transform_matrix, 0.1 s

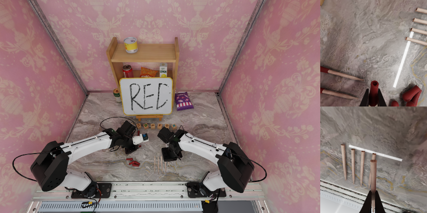R 143 -109 62, -9 18 -98, 18 -96 -19, 5. L 221 78 59, 15 -38 -91, -96 -29 -3, 13. Camera -122 -64 874, 63 0 -78, -1 -100 -1
right matrix: 0.979 0.183 -0.089 0.143 0.197 -0.964 0.179 -0.109 -0.053 -0.192 -0.980 0.062; gripper: 0.005
left matrix: 0.253 -0.956 0.148 0.221 -0.877 -0.291 -0.381 0.078 0.407 -0.033 -0.913 0.059; gripper: 0.013

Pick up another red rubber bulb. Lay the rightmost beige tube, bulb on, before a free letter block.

right matrix: 0.962 0.248 -0.113 0.151 0.270 -0.923 0.273 -0.096 -0.037 -0.293 -0.955 0.078; gripper: 0.001
left matrix: -0.020 -0.978 0.206 0.234 -0.859 -0.089 -0.505 0.059 0.512 -0.186 -0.839 0.079; gripper: 0.009
